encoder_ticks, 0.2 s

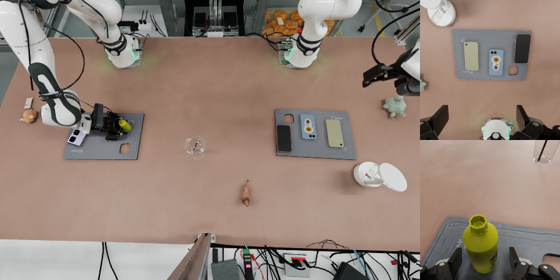R joints -18 29 8 -128 53 123 -153, 455 -438 34, -13 76 -64, 98 17 0, 68. L joints -2 -4 1 -92 3 80 0, 492 540 488, -18 4 -98, -1 -100 -4, 89. Camera 885 49 1048, -34 -3 -94, -3 100 -3
1848,2376,2138,587,2650,3447,303,68,2026,2004,2060,1000,2078,2962,2054,89

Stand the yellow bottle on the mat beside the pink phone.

1850,2370,2136,582,2647,3444,307,68,2026,2004,2060,1000,2078,2962,2054,89
